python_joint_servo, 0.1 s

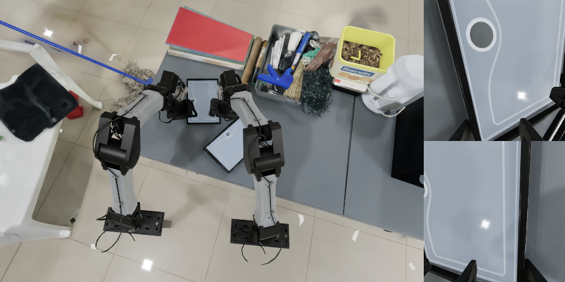R joints 18 131 102 -47 -17 15, 454 -32 22, 13 35 -93, 10 -93 -34, 47. L joints -11 123 87 -40 26 -16, 436 75 25, 15 -47 -87, 0 -88 47, 48. Camera 5 -45 902, 35 2 -94, 9 -100 1
right.servo_j([0.310, 2.279, 1.776, -0.825, -0.299, 0.266])
right.gripper.move(0.047)
left.servo_j([-0.184, 2.143, 1.523, -0.690, 0.447, -0.286])
left.gripper.move(0.048)

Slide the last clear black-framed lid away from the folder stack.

right.servo_j([0.328, 2.249, 1.735, -0.860, -0.337, 0.279])
left.servo_j([-0.185, 2.126, 1.511, -0.725, 0.487, -0.256])
